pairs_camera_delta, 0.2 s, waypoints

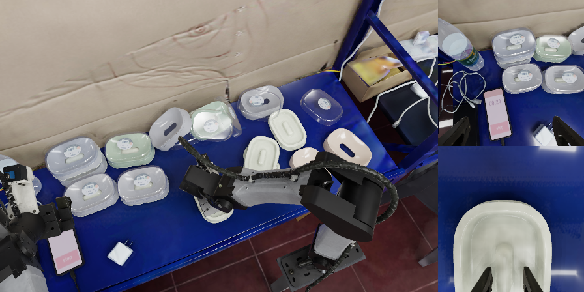R -11 140 943, -12 16 98, 91 -37 18, 34. L -361 126 721, -15 -23 96, 98 -20 10, 91. Camera 922, 0 -46 -89

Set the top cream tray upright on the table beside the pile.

R: position x=-3 y=-6 z=-12 rotation rx=+0.3 ry=-1.2 rz=+0.6 grip=+1 | L: position x=+0 y=+0 z=+0 grip=-1
